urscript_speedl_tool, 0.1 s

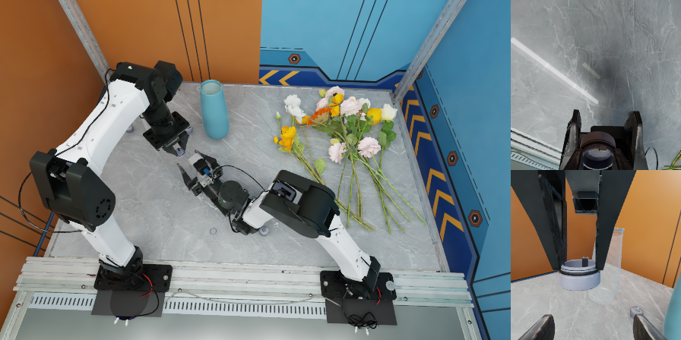R -173 696 442, -68 -17 72, 74 -11 67, 59. L -193 644 442, 14 99 -1, 72 -10 68, 22. Camera 837, 2 86 51, 100 -2 0

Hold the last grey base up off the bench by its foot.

speedl(in_tool([-0.013, -0.001, 0.005, 0.01, -0.05, 0.05]), a=5) # right
rq_move(93) # right
speedl(in_tool([0.000, 0.000, 0.000, 0.00, 0.00, 0.00]), a=5) # left
rq_move(229) # left
